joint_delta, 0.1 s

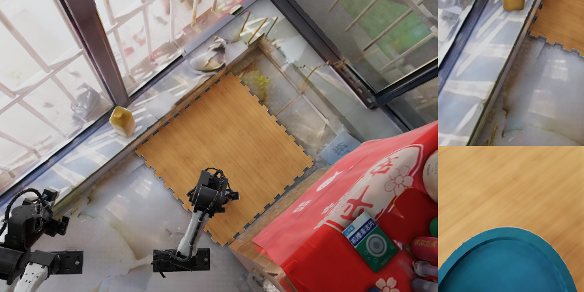R joints -19 141 38 30 37 63, 237 -416 81, 1 -63 -77, -100 -5 2, 83. L joints -15 47 63 -68 6 7, 198 160 501, 57 -26 -78, -41 -91 0, 93. Camera 166 -190 1747, 17 -12 -98, -1 -99 12

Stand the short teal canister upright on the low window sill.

R497500504503494492488 L500500500500498500501
